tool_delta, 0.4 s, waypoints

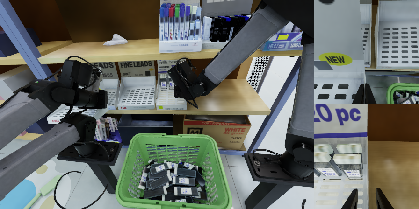R 107 337 556, 10 45 89, 99 -1 -11, 30. L -250 318 461, 4 65 76, 100 2 -7, 3. Camera 405, -5 61 79, 100 8 0

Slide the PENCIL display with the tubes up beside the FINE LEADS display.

R486530392491503489501 L515590481494537492498
